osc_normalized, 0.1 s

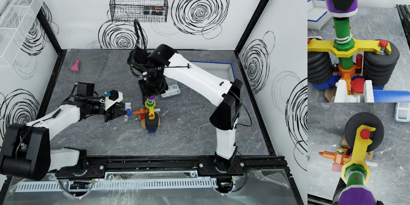R 246 1 223, 18 7 -98, 31 -95 -1, 38. L 214 112 155, 12 -93 -34, -99 -13 0, 25. Camera -196 20 860, 53 -4 -85, -3 -100 3

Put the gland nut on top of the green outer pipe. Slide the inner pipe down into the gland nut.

[0.002, 0.002, -0.008, -0.004, 0.002, 0.000, 0.45, -0.019, -0.003, 0.003, -0.012, 0.006, -0.009, 0.70]
